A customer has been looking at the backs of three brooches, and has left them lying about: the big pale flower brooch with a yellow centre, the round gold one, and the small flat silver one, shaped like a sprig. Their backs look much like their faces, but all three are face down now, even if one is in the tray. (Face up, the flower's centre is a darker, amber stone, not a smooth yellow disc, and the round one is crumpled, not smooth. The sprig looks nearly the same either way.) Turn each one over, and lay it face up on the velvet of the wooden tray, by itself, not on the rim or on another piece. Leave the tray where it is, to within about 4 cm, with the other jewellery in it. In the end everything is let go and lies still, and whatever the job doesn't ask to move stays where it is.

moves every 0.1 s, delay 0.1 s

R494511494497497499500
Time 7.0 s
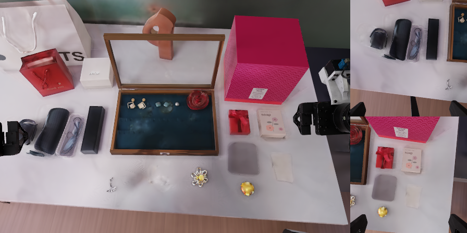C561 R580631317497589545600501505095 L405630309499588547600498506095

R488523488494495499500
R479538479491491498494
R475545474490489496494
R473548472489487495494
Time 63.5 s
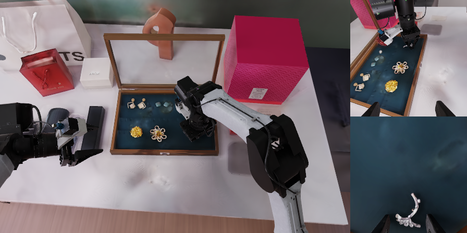C561 R517700337499600498585502552043 L451655316586544528526511404063

R501502497
R501501497
R500501498
hold
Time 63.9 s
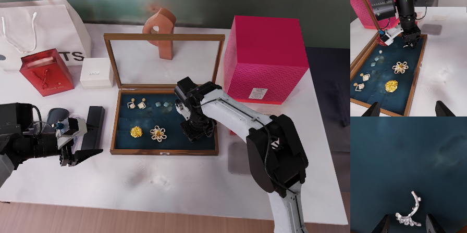C561 R517701336500600497585502552043 L451655316586544528526511404063

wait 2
R500488499
R500475499
R503455495505500503500
R503436495512500507500
R506427491517500510500
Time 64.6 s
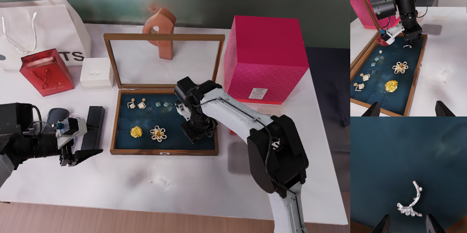C561 R518697334501600496585502552043 L451655316586544528526511404063

R508425488519500512500
R508441489517500511500
R506457491515500509500
R502474499511500507500
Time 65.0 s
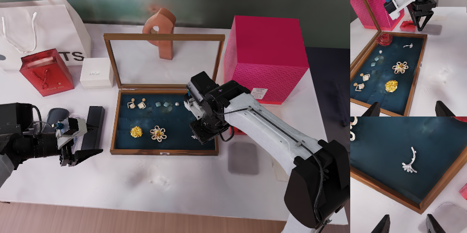C561 R522679327493599509585502552043 L451655316586544528526511404063

R498483505508500505500
R495486510507500505500
R495487510507500504500
R496487509507500504500
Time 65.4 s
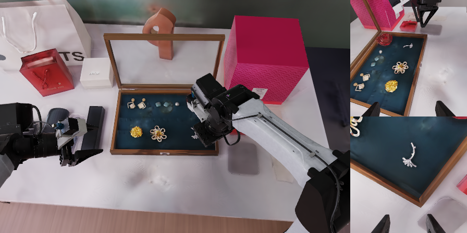C561 R523677325491599511585502553043 L451655316586544528526511404063

R496487509506500504500
R497487507506500504500
R498489505504500503500
R499492504503500502500
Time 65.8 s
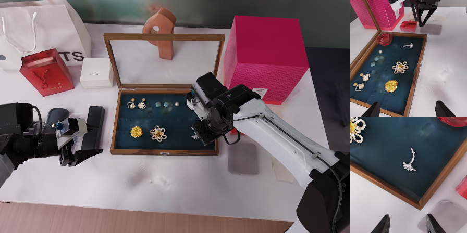C561 R522675327489598515585502553043 L451655315586544528526511404063

R500497502
hold
hold
hold
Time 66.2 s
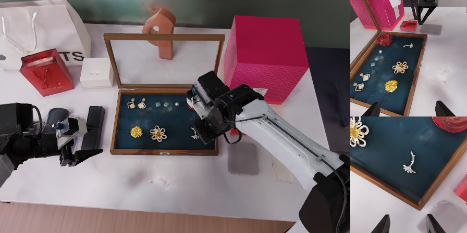C561 R522673327488598517585502553043 L451655315586544528526511404063

hold
hold
hold
hold
